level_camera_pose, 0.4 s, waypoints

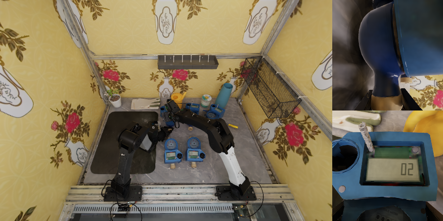R 19 794 623, -22 76 62, 96 4 29, 86. L 27 853 534, 74 31 60, 34 -94 7, 31. Camera 883, -1 76 65, 100 1 0
R505699406478576562596504529086 L507713384574531560534406507031

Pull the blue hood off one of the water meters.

R505691406479576562596503529071 L507713384574531560534406507016
